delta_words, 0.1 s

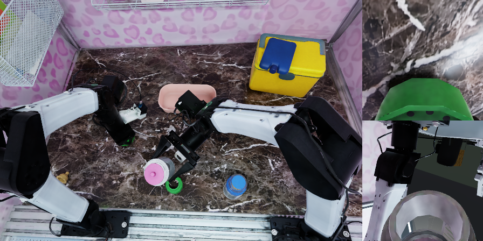R -92 549 146, -72 17 -67, 69 14 -71, 66. L -261 670 299, -1 100 -2, 63 -1 -77, 68. Camera 699, -7 88 46, 100 8 0

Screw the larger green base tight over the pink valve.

R right 0 close 42 L right 27 up 57 away 17 tipaway 7 ccw 7 tipright 2 close 40
